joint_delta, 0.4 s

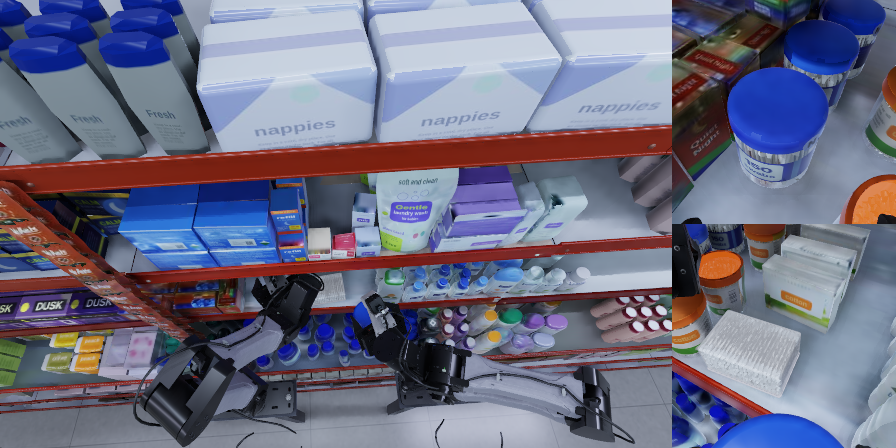R joints 70 30 16 -20 37 22, 164 -59 136, 79 41 -46, 47 -88 1, 70. L joints -38 75 22 6 -54 -47, 297 178 93, 81 40 -42, 47 -88 9, 79. Camera -84 11 980, 51 -1 -86, -6 -100 -2

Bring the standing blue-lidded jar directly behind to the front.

R500500500500500500495 L534537537486499486499
